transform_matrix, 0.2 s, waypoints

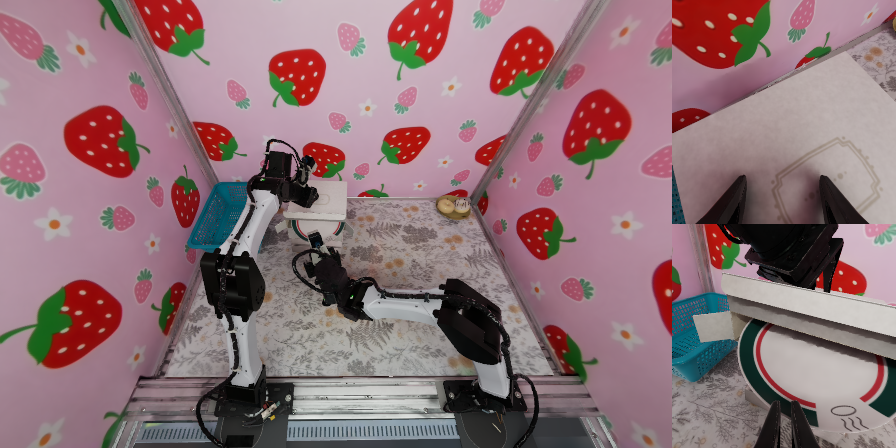R 366 149 195, 94 31 -13, 33 -94 10, 10. L 550 175 234, 62 -40 -67, -55 -84 -1, 54. Camera -51 89 798, 64 -1 -77, -1 -100 0
right matrix: 0.092 0.326 0.941 0.366 0.132 -0.941 0.313 0.149 0.987 0.096 -0.129 0.195; gripper: 0.010
left matrix: 0.557 -0.549 0.623 0.550 -0.375 -0.836 -0.401 0.175 0.741 -0.010 -0.671 0.234; gripper: 0.054

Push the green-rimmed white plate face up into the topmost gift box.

right matrix: 0.057 0.286 0.957 0.368 0.016 -0.958 0.285 0.150 0.998 -0.001 -0.060 0.197
left matrix: 0.582 -0.542 0.606 0.548 -0.380 -0.840 -0.387 0.176 0.719 -0.006 -0.695 0.225; gripper: 0.055
